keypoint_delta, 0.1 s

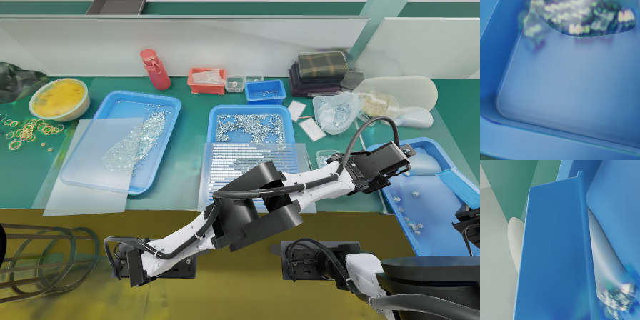R 554 421 80, 54 52 66, -45 84 -29, 29. L 401 515 198, 73 62 29, 37 0 -93, 68. Camera 559, 0 91 41, 100 0 0

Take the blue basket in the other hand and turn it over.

R500500500487525491513475508 L496485499505497497503496506
